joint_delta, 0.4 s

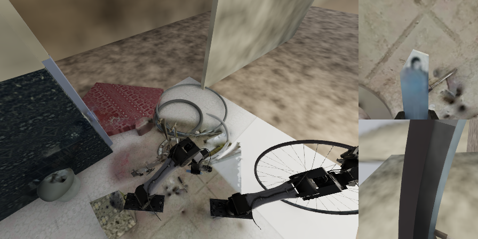R joints -75 144 105 62 -39 109, 266 -836 630, 78 -55 30, 30 -9 -95, 19. L joints -47 150 80 -19 7 48, 253 -67 189, -7 -8 -99, -99 10 7, 21. Camera -120 32 1276, 62 4 -78, 6 -100 0

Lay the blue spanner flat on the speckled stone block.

R525527580385445466481 L556335370467500442479
